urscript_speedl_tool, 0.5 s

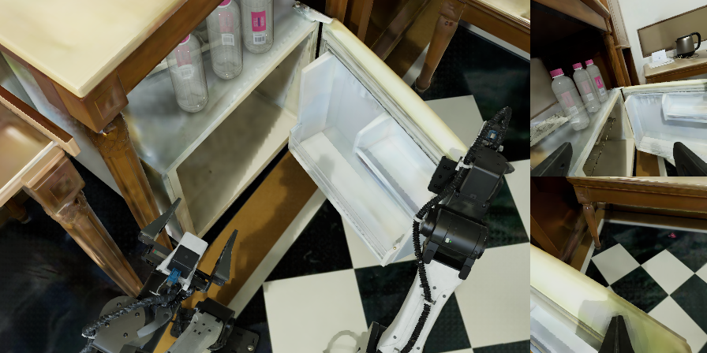R 356 858 459, 38 53 76, 90 -1 -44, 0. L -89 747 305, 46 -12 88, 86 29 -41, 90. Camera 1325, 0 89 45, 100 0 0

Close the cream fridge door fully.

speedl(in_tool([-0.112, -0.160, -0.140, 0.50, -0.01, -0.48]), a=5) # right
rq_move(255) # right
speedl(in_tool([-0.053, -0.072, -0.057, 0.39, -0.33, 0.38]), a=5) # left
rq_move(10) # left
